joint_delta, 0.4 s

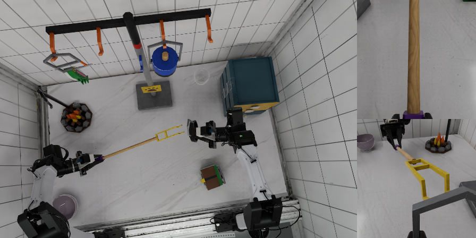R joints -1 104 83 -46 -70 -65, 388 -149 223, 13 94 -32, 99 -14 -2, 5. L joints 18 118 78 -65 60 107, 357 264 96, 13 -87 -47, -99 -16 2, 20. Camera 283 -74 1164, 19 -3 -98, -14 -99 0

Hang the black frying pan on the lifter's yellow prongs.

R545474453620531605495 L500500500500500499489
